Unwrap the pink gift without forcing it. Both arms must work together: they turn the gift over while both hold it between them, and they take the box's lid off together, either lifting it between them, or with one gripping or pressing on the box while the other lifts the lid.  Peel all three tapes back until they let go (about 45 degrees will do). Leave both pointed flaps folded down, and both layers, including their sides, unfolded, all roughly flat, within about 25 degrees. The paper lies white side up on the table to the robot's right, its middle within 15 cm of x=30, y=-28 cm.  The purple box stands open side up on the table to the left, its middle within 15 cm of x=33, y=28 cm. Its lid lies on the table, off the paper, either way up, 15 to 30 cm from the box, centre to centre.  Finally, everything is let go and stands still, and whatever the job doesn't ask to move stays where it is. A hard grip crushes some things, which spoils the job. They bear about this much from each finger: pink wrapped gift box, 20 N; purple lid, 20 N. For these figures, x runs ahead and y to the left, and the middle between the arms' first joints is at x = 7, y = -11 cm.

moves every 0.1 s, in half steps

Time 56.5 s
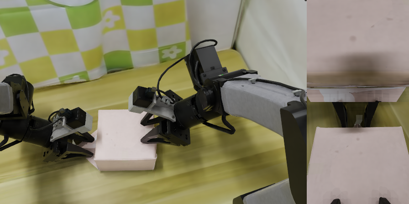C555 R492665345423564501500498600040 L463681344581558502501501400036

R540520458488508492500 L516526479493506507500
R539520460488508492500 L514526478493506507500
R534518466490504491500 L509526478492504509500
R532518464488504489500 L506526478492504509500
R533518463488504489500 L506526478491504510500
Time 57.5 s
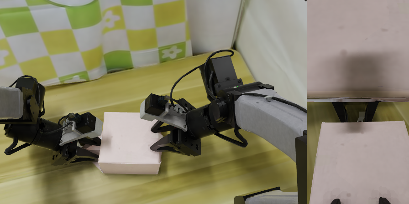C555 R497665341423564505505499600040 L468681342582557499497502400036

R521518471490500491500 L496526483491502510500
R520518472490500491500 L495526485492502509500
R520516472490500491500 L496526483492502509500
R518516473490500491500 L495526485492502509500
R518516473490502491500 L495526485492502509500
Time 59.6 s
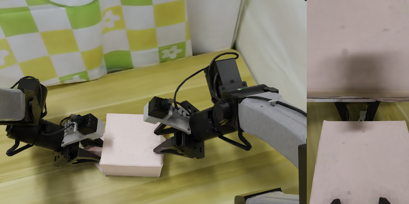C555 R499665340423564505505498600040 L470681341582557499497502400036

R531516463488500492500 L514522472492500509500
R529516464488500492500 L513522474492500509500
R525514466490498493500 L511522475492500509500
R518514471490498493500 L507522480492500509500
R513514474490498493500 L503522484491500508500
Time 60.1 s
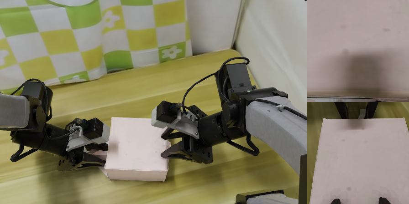C555 R503665338423564505506499600040 L472681339582557499497502400036

R503506497493496496500 L499522486491500508500
R496500513494496500500 L499522486491502508500
R494496522496496502500 L499522486492502509500
R494484522498498496500 L496522486492502509500
R493476520502498491500 L494522486491502508500
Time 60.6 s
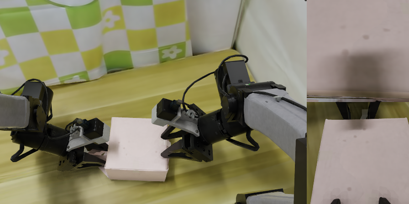C555 R503665338423564501504503600040 L472681339582558499497502400036

R494478522505500491500 L494522486491502508500
R495478520506500478500 L494522486492502506500
R497478521504502466500 L494522486492502506500
R497476521503504455500 L494522486492502509500
R498474523503508452500 L494522486492502509500
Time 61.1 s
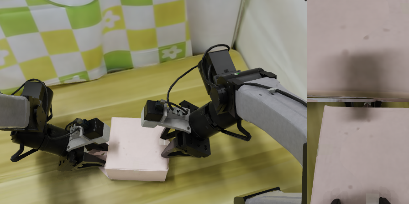C555 R503665337439579498499502600040 L472681339582558499497502400036

R498472523502510453500 L494522486491502508500
R497470524502510453500 L494522486491502508500
R494470524502510453500 L494522486491502508500
R493470523505512453500 L494522486491502508500
R491468525506512454500 L494522486492502506500
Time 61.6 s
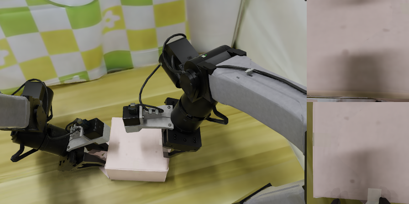C555 R504665336472596495498505600040 L472681339582558499497502400036

R490466526507512456500 L494520486491500508500
R486464533510512458500 L492520488491500508500
R482464535512512460500 L492520488492500506500
R482464532513510461500 L494520486493502507500
R482466529512510460500 L494520486493502507500
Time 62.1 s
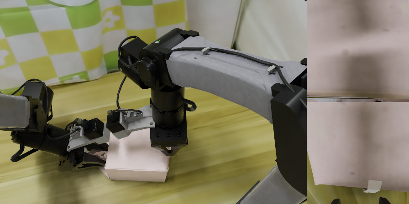C555 R506663337507600494499506600040 L472681339582558499497502400036

R480470525513510477500 L492520488492500506500
R479474524512512492500 L492520488492500506500
R478478521513512504500 L492520488491500508500
R472478523510510509500 L494520486491500508500
R465480525511508512500 L494520486492500506500
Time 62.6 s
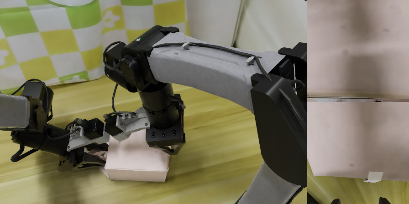C555 R507661337520598494502506600040 L472681339582558499497502400036

R462480525511506515500 L492520488493502507500
R464484522509504514500 L492520488493502507500
R475492513506502511500 L492520488492500506500
R482498508505502507500 L494520486492500506500
R485502508503502505500 L492520488492500506500
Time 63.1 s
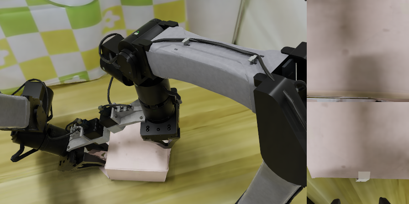C555 R505659339517599498504502600040 L472681339582558499497502400036

R488500508 L492520488492500506500
R491500508 L494520486493502507500
R495500503 L494520486492500506500
L492520488492500506500
L494520486491500508500
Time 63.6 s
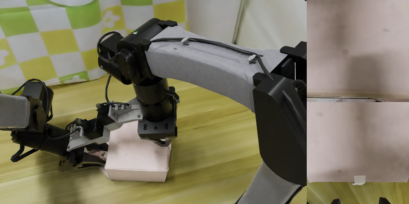C555 R503659340515599499504500600040 L472681339582558499497502400036

L494520486492502506500
L492520488493502507500
L497506495495502503500
L501492501494502497500
L488488511494502497500
L474484520496502496500
R496518499 L466490520498502493500
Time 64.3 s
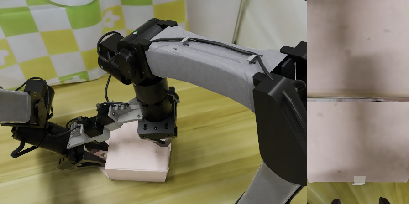C555 R503659340515599499504500600040 L472681339581558495495499400036

R491530498 L463492518501500490500
R490538496 L461494516502496489500
R497538492 L467500516504496493500
R504532490 L473504516504496496500
R507524490 L475510516504498501500
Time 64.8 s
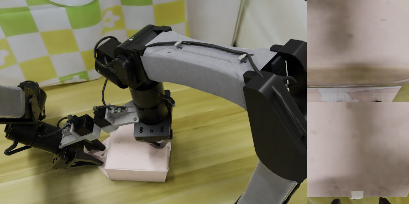C555 R501663341513599500504499600040 L469680339585552493494498400036

R508520491 L474516514503496505500
R509520490 L472520513502496510500
R511520488 L471526512501496511500
R511522488496502496500 L471526512501496511500
R511522488496502496500 L471526512501496511500
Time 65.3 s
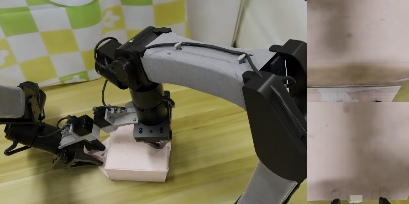C555 R501663341513599501504499600040 L469680339585552493493498400036

R509524487494502495500 L471526512501496511500
R511524485494500495500 L471526512501496511500
R511522485494500495492 L471526512501496511500
R512518487496500496492 L471526512501496511500
R512516487496500496484 L471526512501496511500
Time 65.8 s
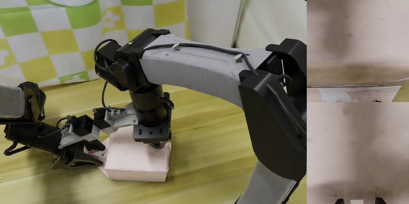C555 R500665341513599500505499600030 L469680339585551493493498400036

R512516487496500496484 L471526512501496511500
R512516487496500496484 L471526512501496511500
R509512490496500496489 L471526512502496513500
R508508491497500497493 L471526512501496514500
R507508493497500497495 L471526512501496514500
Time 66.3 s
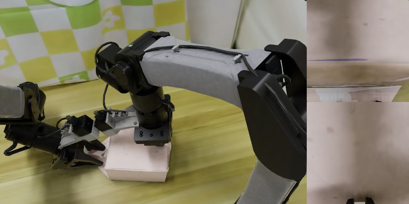C555 R501666341514599499505500600013 L469680339586551493493498400036

R507508493 L471526512502496513500
R507508493 L471526512502496513500
R507508493 L471526512502496513500
R507508493 L471526512501496514500
R507508493 L471526512501496514500
R507508493 L471526512502496513500
R507508493 L471526512502496513500
R507508493 L471526512502496513500
R507508493 L471526512502496513500
R507508493 L471526512501496514500
R507508493 L471526512502496513500
R507508493 L471526512502496513500
R507508493 L471526512501496514500
R507508493 L471526512501496514500
R507508493 L471526512502496513500
R504506496497500500490 L475524507502496513500
R501504499499500501490 L479524505501496514500
R501502499499500507504 L483524504501496514500
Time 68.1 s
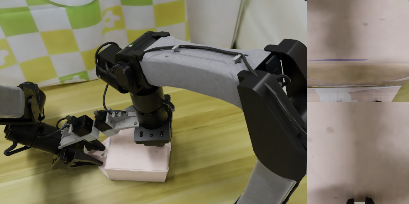C555 R501666341514599499505500600013 L469680339586551493493499400036

R501500499499500513500 L487524499501496514500
R501498499500500518490 L486524501499496513500
R500496497498500523490 L485524502499496513500
R500496497499498528504 L485524502499496513500
R500496497499498531500 L485524502499496513500
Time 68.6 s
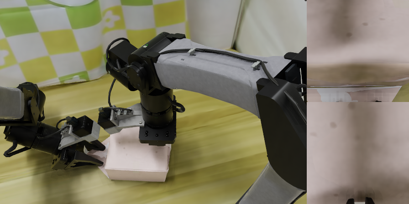C555 R501665341503600500505499600013 L469680339586551494494500400036

R500494497499498537490 L485524502499496513500
R500496497499498540490 L485524502498496514500
R500498497497498530504 L485524502498496514500
R499500499498498517500 L485524502499496513500
R497502497498498509490 L485524502499496513500
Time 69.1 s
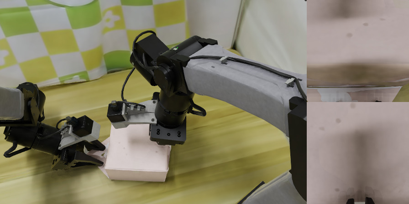C555 R502664341486599501505500600013 L469681339586551495494499400036

L485522502499498513500
R498502496497500506504 L485522502499498513500
R498502496 L485524502498498514500
R498502496497500506490 L485524502499498513500
R498502496 L485522502499498513500
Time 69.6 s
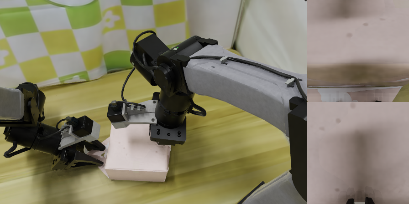C555 R502664341485599501505500600013 L469681339586551495494499400036

R498502496497500506504 L485524502499498513500
R498502496 L485522502499498513500
R498502496496500504490 L485522502499498513500
R498502496 L485524502499498513500
R498502496497498506504 L485522502499498513500
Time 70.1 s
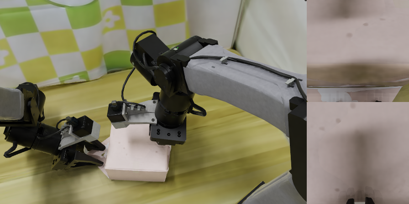C555 R502664341485599501505500600013 L469681339586551495494499400036

R500500497499500513500 L485522502499498513500
R500500497498500520490 L485524502499498513500
R500498497499498528490 L485524502499498513500
R500498497499498534504 L485522502499498513500
R500498497501498541500 L485524502498498514500
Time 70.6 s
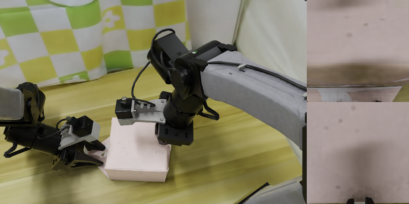C555 R502663341473596501505500600013 L469681339586551495494499400036

R500498497500498545490 L485522502499498513500
R500498497500498548490 L485524502499498513500
R500498497500498551504 L485522502499498513500
R501500496500498551500 L485524502499498513500
R503500497500498551490 L485524502499498513500
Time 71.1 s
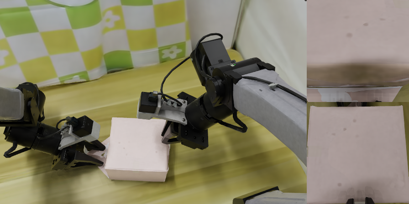C555 R503662340441581503505500600013 L469681339586551495494499400036

R503502497501498547490 L485524502498498514500
R503504497501498544504 L485524502498498514500
R501504496499498537500 L485522502499498513500
R500504494500496530490 L485522502499498513500
R497502497500496518490 L485524502499498513500
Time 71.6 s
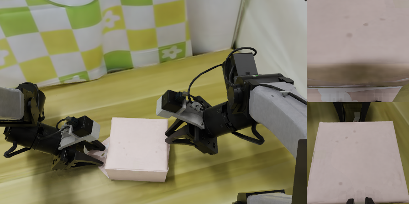C555 R505661340422563505506500600013 L469681339586551495494499400036

R496504496499496510504 L485524502499498513500
R497504497 L485524502499498513500
R497504497500498503490 L485524502499498513500
R497504497 L485524502499498513500
R497506497499498501504 L485522502499498513500
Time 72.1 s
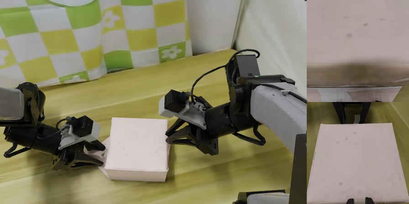C555 R505661340421561504506500600013 L469681339586551495494499400036

R496508496 L485524502499498513500
R496508496499498501490 L485524502499498513500
R497506497 L485522502499498513500
R496508496499498501504 L485524502499498513500
R497508497 L485524502499498513500
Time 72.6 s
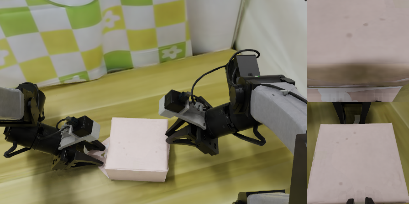C555 R505661340421561504506500600013 L469681339586551495494499400036

R497508497499498501490 L485522502499498513500
R496508496 L485522502499498513500
R503504497499498501504 L485524502499498513500
R508500497 L485522502499498513500
R517502496499498501490 L485522502499498513500
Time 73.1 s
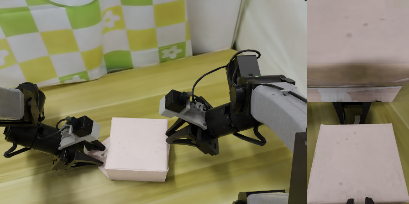C555 R505661340420560504506500600013 L469681339586551495494499400036

R522504496 L485522502499498513500
R531508495499496499504 L485522502499498513500
R537512495 L485522502499498513500
R539518495500496494490 L485524502499498513500
R539522495500496492490 L485522502499498513500
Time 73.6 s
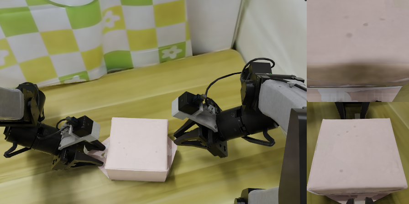C555 R510662340417556504506501600013 L469681339586551495494499400036

R532520494499496489504 L485524502499498513500
R528520496499496489500 L485522502499498513500
R525522496499496489490 L485522502499498513500
R525522496498496490490 L485524502499498513500
R522520496498496490504 L485524502499498513500
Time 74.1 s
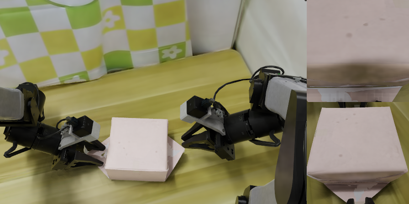C555 R514665340418557505506500600013 L469681339586551495494499400036

R520520496498496490500 L485522502499498513500
R517518496500496492490 L485522502499498513500
R515518495498496493490 L485522502499498513500
R515516495500498494504 L485524502499498513500
R511512494 L485524502499498513500
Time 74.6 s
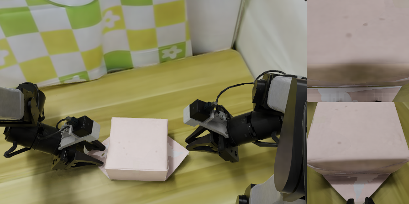C555 R516668340419559504506501600013 L469681339586551495494499400036

R508506494498498496490 L485524502498498514500
R507502495 L485522502499498513500
R505502497498498496504 L485522502499498513500
R505502497 L485524502499498513500
R505502497498498496490 L485524502499498513500
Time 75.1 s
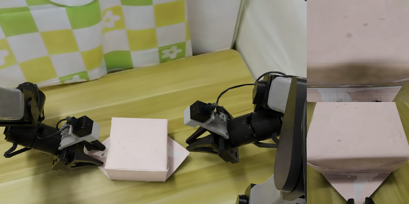C555 R516669340419559504506500600013 L469681339586551495494499400036

R505502497 L485522502499498513500
R504500496498498496504 L485524502499498513500
R504500496 L485524502499498513500
R503498497499498499490 L485524502498498514500
R501498496 L485524502499498513500
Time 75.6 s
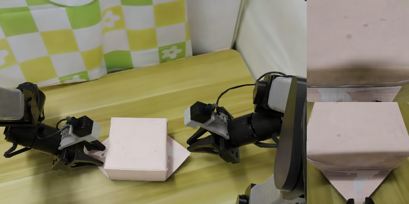C555 R517669340420560504505500600013 L469681339586551495494499400036

R501498496499498499504 L485524502499498513500
R500496497 L485524502498498514500
R500496497499498499490 L485522502499498513500
R500498497 L485522502499498513500
R500500497499498499504 L485522502499498513500
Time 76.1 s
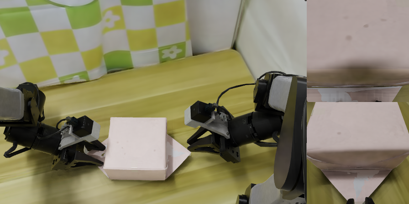C555 R517669340420560504505500600013 L469681339586551495494499400036

L485524502499498513500
R500502497499500499490 L485522502499498513500
L485522502499498513500
R501502499499500499504 L485522502499498513500
R501502499499500499525 L485524502499498513500
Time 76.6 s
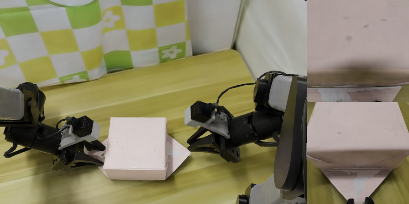C555 R517669340420560503504501600017 L469681339586551495494499400036

R501502499499500499524 L485524502499498513500
R499498501500502503515 L485524502498498514500
R496494510505504507500 L485522502499498513500
R495494512505504507500 L483524504499498513500
R495494512505502507500 L483522504499498513500
R482504511506500511500 L485522502499498513500
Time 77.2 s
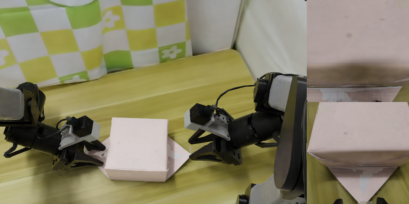C555 R517670338422562501503503600035 L469681339586551495494499400036

R469512510506500514500 L485522502499498513500
R464528510505500512500 L485524502499498513500
R459540506503500508500 L485524502499498513500
R469542510503504505500 L485524502498498514500
R478540515504506504500 L483522504499498513500
